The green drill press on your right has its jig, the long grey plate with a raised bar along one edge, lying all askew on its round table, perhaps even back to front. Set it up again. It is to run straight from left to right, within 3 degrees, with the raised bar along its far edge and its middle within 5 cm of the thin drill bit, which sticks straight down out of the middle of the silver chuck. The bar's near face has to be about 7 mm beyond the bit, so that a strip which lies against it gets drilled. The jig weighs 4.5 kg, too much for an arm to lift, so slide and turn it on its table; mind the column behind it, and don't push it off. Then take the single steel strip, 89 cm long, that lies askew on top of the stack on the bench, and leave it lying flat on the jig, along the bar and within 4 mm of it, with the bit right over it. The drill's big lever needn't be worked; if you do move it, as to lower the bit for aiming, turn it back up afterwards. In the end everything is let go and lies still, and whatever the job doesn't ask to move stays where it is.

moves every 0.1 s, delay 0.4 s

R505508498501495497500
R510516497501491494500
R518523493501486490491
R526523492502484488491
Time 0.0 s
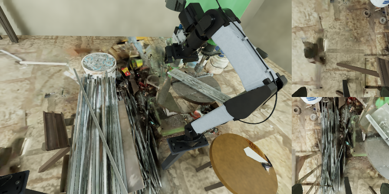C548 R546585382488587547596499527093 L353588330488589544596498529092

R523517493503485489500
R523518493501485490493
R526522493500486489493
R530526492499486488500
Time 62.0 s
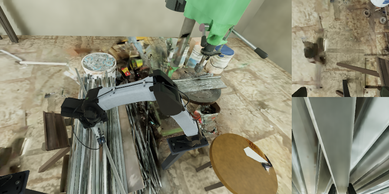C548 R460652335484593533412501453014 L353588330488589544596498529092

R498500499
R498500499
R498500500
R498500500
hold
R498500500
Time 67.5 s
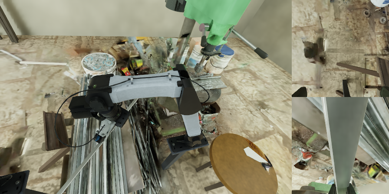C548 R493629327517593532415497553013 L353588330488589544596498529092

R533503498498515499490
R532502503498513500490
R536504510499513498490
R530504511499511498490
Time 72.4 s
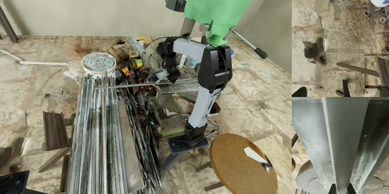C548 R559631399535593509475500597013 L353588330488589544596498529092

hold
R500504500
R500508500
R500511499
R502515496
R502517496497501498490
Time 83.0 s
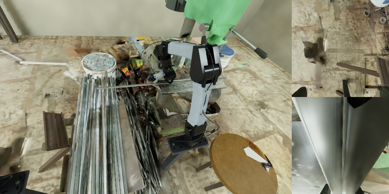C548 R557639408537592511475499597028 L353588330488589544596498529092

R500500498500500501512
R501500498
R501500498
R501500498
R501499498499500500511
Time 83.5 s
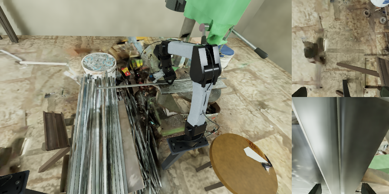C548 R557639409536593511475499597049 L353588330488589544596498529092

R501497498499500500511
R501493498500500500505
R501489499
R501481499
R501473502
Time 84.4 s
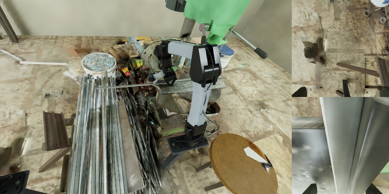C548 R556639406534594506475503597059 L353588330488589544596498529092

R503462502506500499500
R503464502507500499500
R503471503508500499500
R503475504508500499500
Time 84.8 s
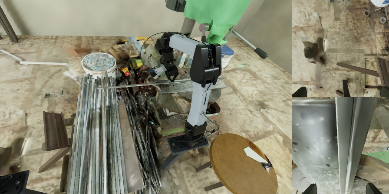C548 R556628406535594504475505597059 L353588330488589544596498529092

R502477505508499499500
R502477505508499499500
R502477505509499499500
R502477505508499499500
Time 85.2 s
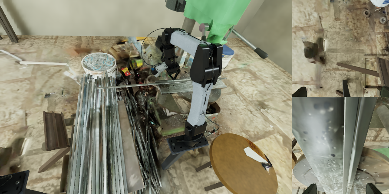C548 R557625405535594503475506597059 L353588330488589544596498529092

R502480504507499499500
R502487503505500499500
R502496502
hold
hold
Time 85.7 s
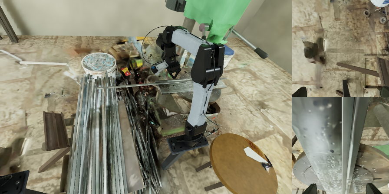C548 R557621406534594508475500597059 L353588330488589544596498529092

hold
hold
hold
hold
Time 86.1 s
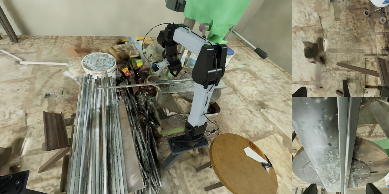C548 R557619406535593510475498597059 L353588330488589544596498529092

hold
hold
hold
hold
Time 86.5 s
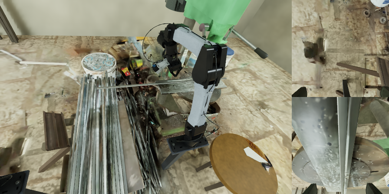C548 R557619406535593510476498597059 L353588330488589544596498529092

hold
hold
hold
hold
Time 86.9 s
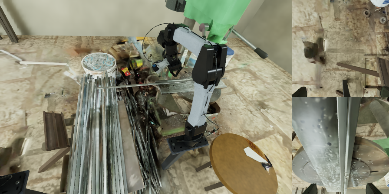C548 R557619406535593510476498597059 L353588330488589544596498529092

hold
hold
hold
hold
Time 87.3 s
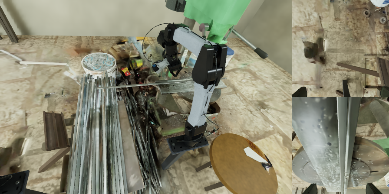C548 R557619406535593510476498597059 L353588330488589544596498529092

done
